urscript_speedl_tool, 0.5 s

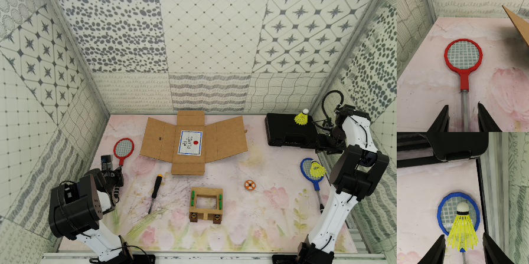R 546 774 527, 3 100 10, 98 -1 -19, 45. L -373 828 473, -7 45 89, 100 0 8, 34. Camera 882, 0 77 64, 100 0 0

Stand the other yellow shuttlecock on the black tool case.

speedl(in_tool([-0.001, 0.000, 0.000, 0.00, -0.01, 0.00]), a=5) # right
rq_move(127) # right
speedl(in_tool([0.000, 0.000, 0.000, 0.00, 0.00, 0.00]), a=5) # left
rq_move(160) # left
